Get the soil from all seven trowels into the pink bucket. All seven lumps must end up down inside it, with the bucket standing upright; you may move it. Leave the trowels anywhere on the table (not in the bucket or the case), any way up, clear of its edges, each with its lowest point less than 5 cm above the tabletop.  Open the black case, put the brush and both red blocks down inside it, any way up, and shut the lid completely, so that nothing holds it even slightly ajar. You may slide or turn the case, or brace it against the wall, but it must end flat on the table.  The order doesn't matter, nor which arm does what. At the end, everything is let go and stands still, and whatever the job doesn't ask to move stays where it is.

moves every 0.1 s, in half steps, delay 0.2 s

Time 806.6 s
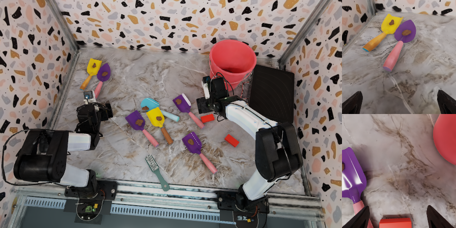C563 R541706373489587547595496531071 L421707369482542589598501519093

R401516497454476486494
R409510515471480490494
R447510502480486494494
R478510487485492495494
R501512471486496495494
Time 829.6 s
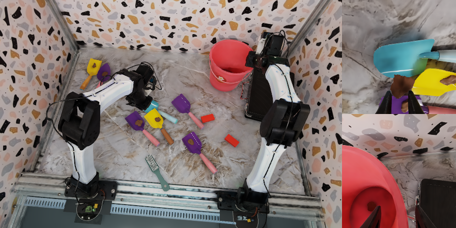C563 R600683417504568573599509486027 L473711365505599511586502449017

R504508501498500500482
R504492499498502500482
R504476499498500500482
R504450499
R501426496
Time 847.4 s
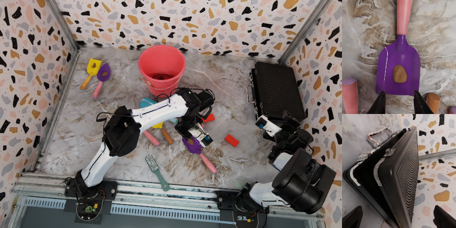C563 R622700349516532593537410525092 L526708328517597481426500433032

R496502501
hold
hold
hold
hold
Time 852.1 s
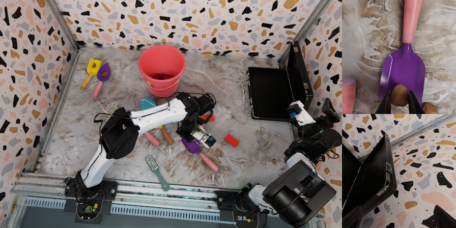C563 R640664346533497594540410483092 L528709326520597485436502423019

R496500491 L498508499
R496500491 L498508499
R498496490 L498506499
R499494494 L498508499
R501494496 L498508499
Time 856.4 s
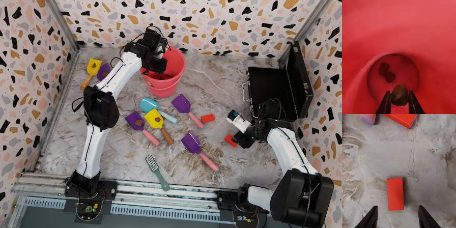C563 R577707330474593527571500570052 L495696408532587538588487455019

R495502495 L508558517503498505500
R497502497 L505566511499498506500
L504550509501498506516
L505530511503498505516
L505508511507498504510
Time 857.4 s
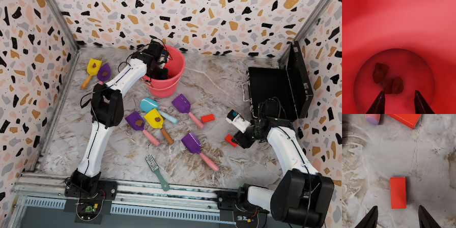C563 R576706330473593525570501571052 L496711409529589534589488456034

L503498503
hold
hold
hold
hold
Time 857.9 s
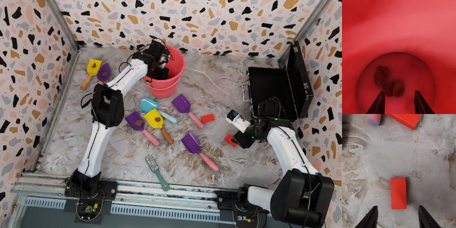C563 R576706330473593525570501571052 L496710409528589536589490456034

R500526518508496498500 L499472486498500500500
R500552535516492496500 L498444474496502501500
R497578523510492498500 L503386487512502499500
R495588503501494498500 L510326508534502496500
R494572491498496500500 L501282506548502495500
R495560487496498501500 L486254493554500495500
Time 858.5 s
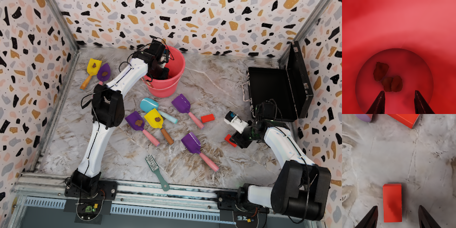C563 R576716332472593526568500573052 L497706408527589537589491456034

R496536491 L464276451543502498500
R499520494 L447320414528502504500
R498514492498500500492 L431392374504504509500
R497514488496500499492 L426438353491506512500
R499514486496500499460 L423482339481506515505
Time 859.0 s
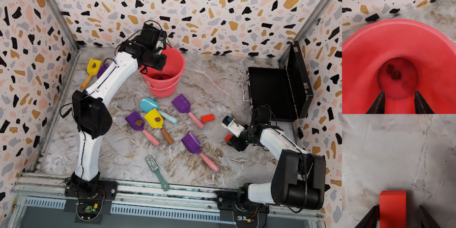C563 R576722332472592526568500574048 L491671399528579555590499456034

R499514486496500499460 L423500337479506515505
R501512487495500497472 L430528350481506515506
R501512487495500497472 L437550363483506514500
R501498487495500497472 L448586385483506514500
R501482487 L459608407484506512500
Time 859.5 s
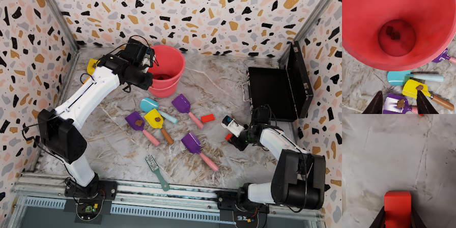C563 R575722332471592526568501574028 L477676369521589541589500454041

R501458487 L468620427486506510500
R501436487 L472624441486506510500
R503428497 L479596454490506509505
R504434499 L485570462493506506505
R502460491 L494534483499506502500
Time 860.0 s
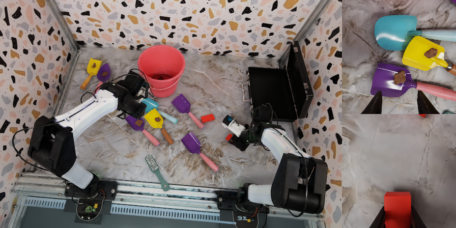C563 R575715331471592525568501574028 L469704351511597523588501452043

R501478487 L496514493
R502484491
R501484498 L497500495
R502484501 L496500493
R503482503 L494500491
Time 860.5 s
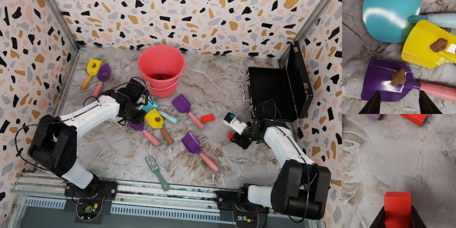C563 R575713330471593523567503574028 L469708350511597523588501452045

R503484503 L494502491
R503490503 L494500491
L497498495
L497496497
L497494497
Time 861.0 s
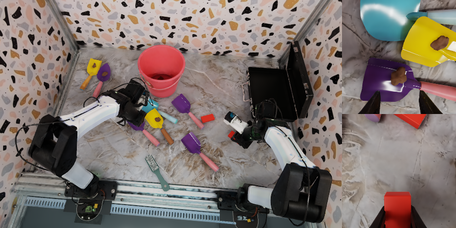C563 R575710330472593524567501574028 L468708349511597522587502450045

L497494497
L500494498
L500496498
hold
hold
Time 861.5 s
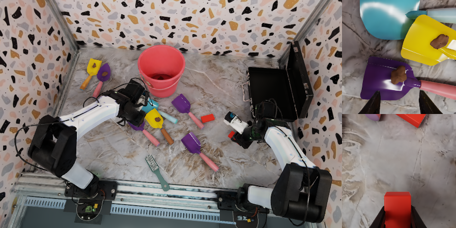C563 R575710330472593524567501574028 L468708349511597522587502450045

hold
hold
R527496527500524500490 L508520515494490501495
R556492555498548500490 L513542530491482504495
R590486586498570500490 L512562526489482505500
R613484605498584499490 L508574519489486507500
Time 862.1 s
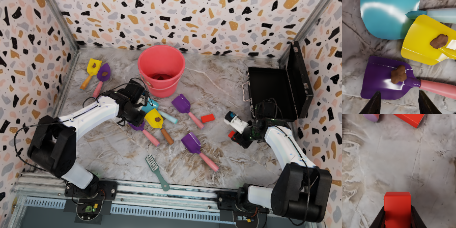C563 R577710333474593525572502570028 L468709349510597520588501452041

R620482609498586499490 L507558513497492503500
R622482607498586499490 L507548511
R621484603498584500490 L503546503498496500500
R622488599496582501490 L502548500497496503500
R616488600500572500490 L502540500
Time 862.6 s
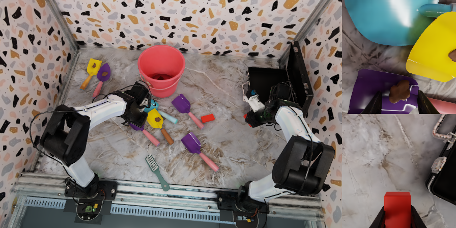C563 R598705355489594534596501527028 L469719351507598517590502456041

R612488599504564499490 L502532500
R589512580506546499490 L502522501498498500495
R572536563510532498490 L502522501498498500495
R545570526502520500490 L502522500496498501494
R530588505498514500490 L500520500496498501494
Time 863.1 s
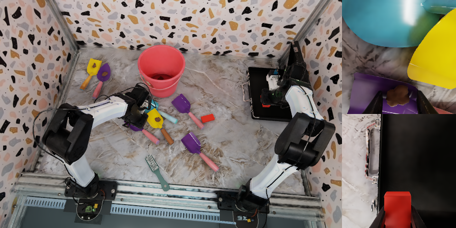C563 R616703375503592539600500494028 L469721351506598517590502456037

R520584491494510501490 L500520498497498503494
R514578482492508502490 L500518498497498503494
R516552488496508501515 L497502497495498503494
R517534492498506499515 L497486497495500503494
R516522496500506498514 L499462496495500503494
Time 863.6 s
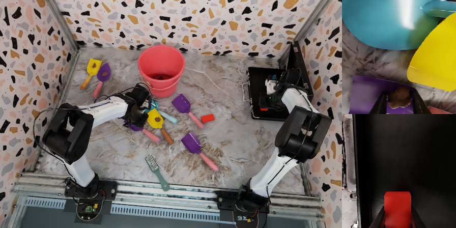C563 R618715374503593536600501491029 L469721351506598517590502457027

R515522494 L500438498496500501494
R515522492 L502428501500500500495
R514522490498506500500 L502424501501500498495
R510522491 L502438500503500497507
R506518492 L502450500
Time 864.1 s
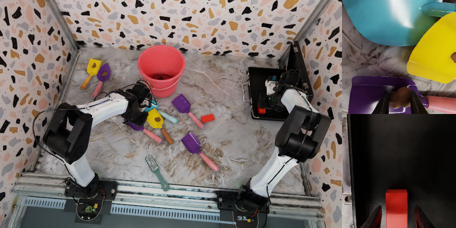C563 R619716375504593538599500490042 L469717351504599514590502457023

R501510498 L502462500
L503466503
L505466505505500497500
L506464507505500497500
L506468509507500496500
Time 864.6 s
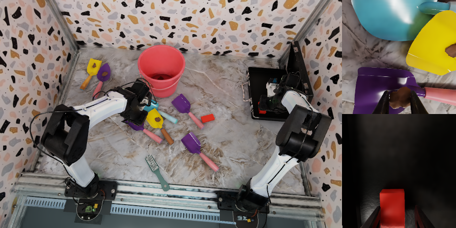C563 R620718374504593536599500487042 L468714350504599513590502457023

L506478507505500497500
L502490501
hold
hold
hold
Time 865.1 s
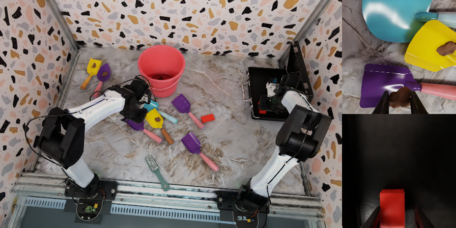C563 R620718374504593536599500487042 L469710350505599515590502457023

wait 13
R492474485493502504500 L498474499
R485448471487504505500 L495444495498502500500
R484416483493520504500 L503396514507504496500
R487384505503538497500 L510358526516504490500
R447396500505560495500 L522338548527504485500
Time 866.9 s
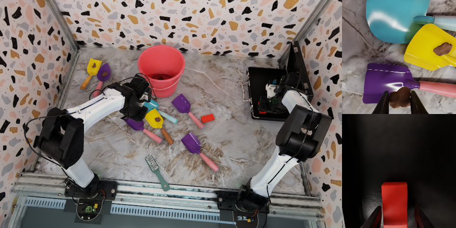C563 R619717370502595530599503485042 L470704352506599516590502457023

R404426486501576498500 L527332563531506482500
R366462464496584501500 L537354588533506484500
R352488449492588502500 L544378607533506484500
R359496443494592499505 L552430632530504487500
R366492445499594494505 L557468645526504488500
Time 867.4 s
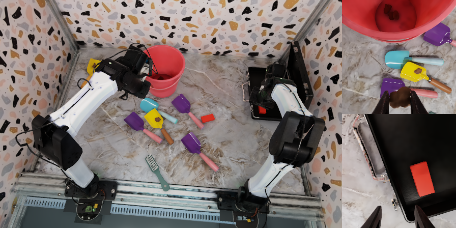C563 R598706369513596526587501451042 L479669369520589542590501455023

R374486445504594489505 L558502651522502491500
R378482447505594486500 L561516654524502490500
R379482450508588484500 L553552636515502494500
R378486461510582481500 L544580617508502498500
R394494476508560482500 L526610582495502505500
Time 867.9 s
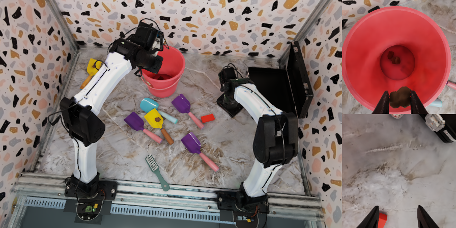C563 R566706360525596515556498417049 L492668397526581553590501455023

R410498486507540484500 L514626558488502509500
R459494493505526486500 L506618542489502507500
R494490493503516487500 L504606536493502506500
R515486494504510489500 L500594527497502503500
R516488496502506489500 L496598519497502503500
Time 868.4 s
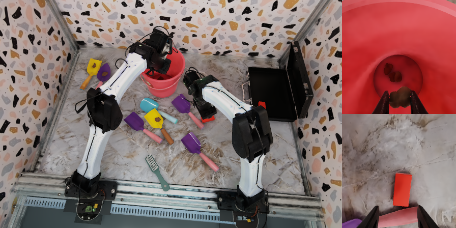C563 R547707358531594512536500407049 L497691407522586546589501455023

R514488499502504489500 L490606509491502506500
R514488499502502489500 L488606503489502507500
R510488500500500492500 L489576507493502504516
R507492503 L489552507497502503516
R502496501 L492530510500502500510
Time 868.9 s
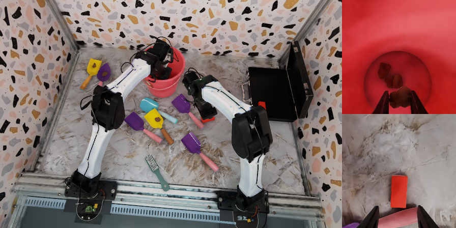C563 R548706357535593512533499405049 L497707407519589541589502455029

L490522511
L489522507
L489522505
L491518504
L495510503
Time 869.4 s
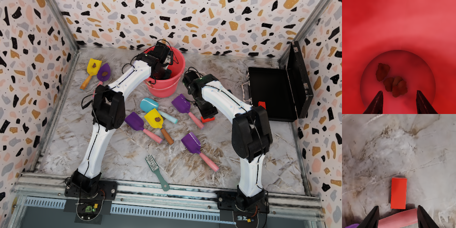C563 R549705358536592512533499406049 L496709407519589541589501455038

L499508502
L501508498
L501506498
L501506498
L501506498
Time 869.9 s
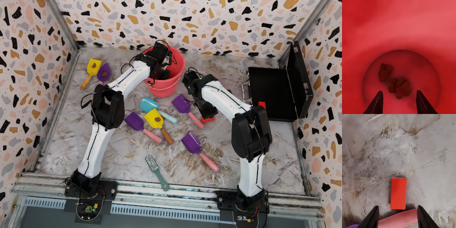C563 R549706358537592512533499406049 L495710408520589541589502454038

hold
hold
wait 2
R496530511505504503500 L495474489497500503500
R493560522512508505500 L489448478495500503500
R497584513507508504500 L500388498509500496500
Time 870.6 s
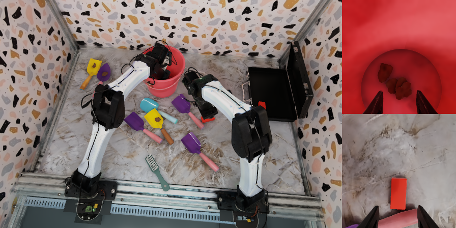C563 R549706358536592512533500406049 L495710408519589541589502454038

R504592501500508500500 L514332523527500485500
R507574494498506500500 L513292520540498478500
R507556494498504500500 L502274500544498477500
R505532495 L488294449535496482500
R501518498 L483308418529494483500
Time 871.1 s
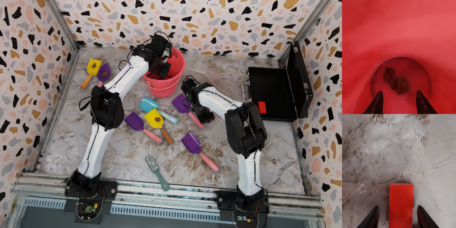C563 R549721358537592511531499405049 L496693409523585548589502454038

R501512496500502502494 L479356377514492489500
R503512495500504500494 L484394354504490493500
R503512495500504500460 L487438343499488496500
R503510493498502500460 L487464343495484497500
R505510488496502499472 L487502359495480497500
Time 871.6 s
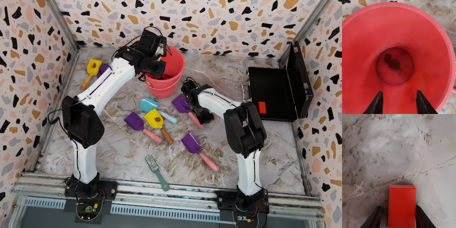C563 R549722359537592513531501405028 L493672386526581552590500455038

R504508489496502499472 L490528379497476497500
R504494489496502499472 L492570407497476497500
R504478489 L497592437499474496500
R504456489 L498604464500474498500
R504434489 L499604480500476500500
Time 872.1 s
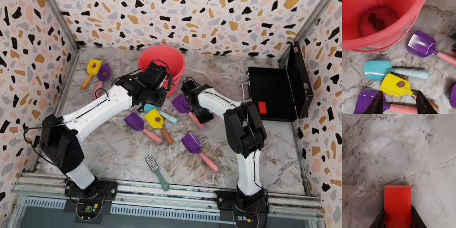C563 R549722359537592513530501405028 L492688358518588543592500461038

R501422496 L498582492500480500500
R499416502 L497574495499486504500
R498430500 L498538500502490501500
R500442498 L501506506506492499500
R498452500505500505490 L504484509510494498500
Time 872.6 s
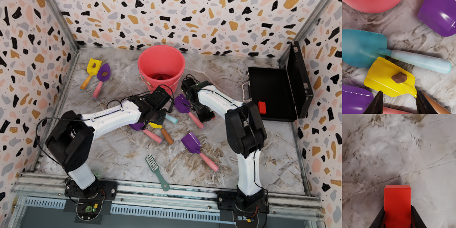C563 R549716357538592509530496405028 L490710352510592538595502469038

R499456502507500504490 L502482510508494498500
R497456505507500504490 L499482506508496498500
R497456505507500504490 L499484506506496499500
R497462505507500504490 L499484504506496499500
R497476505 L500486502
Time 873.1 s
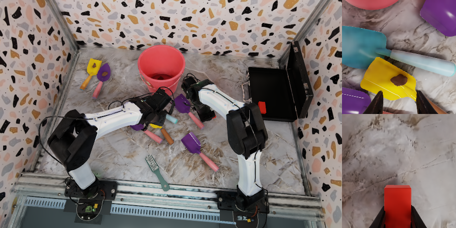C563 R549713357538592509530497405028 L490710353510591539596502471038

R499492502 L500486502
L500486502
R500504502 L500488502
R500506502 L500490502
R500506502 L500494500
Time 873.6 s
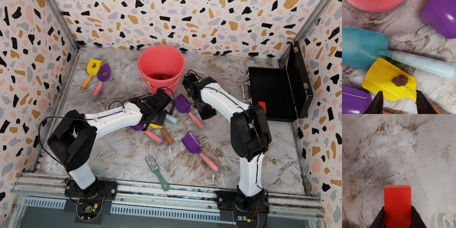C563 R549709357536592511530500405028 L490709353510591541596502472038

R500506502
R500506502
R500506502
R500506502
R500506500
R498506500
R498506500
R498504500
R500504500
R500504500
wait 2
